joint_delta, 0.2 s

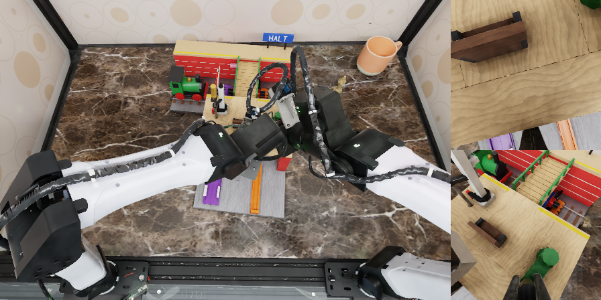R joints 36 77 50 -16 5 3, 322 -100 158, 63 35 -69, 49 -87 1, 15. L joints -57 104 77 -42 -18 -33, 268 -15 101, 43 -11 -90, -35 -93 -6, 0. Camera -3 5 702, 43 3 -90, 1 -100 -3

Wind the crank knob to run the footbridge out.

R502495512513496501497 L507492506550481501501
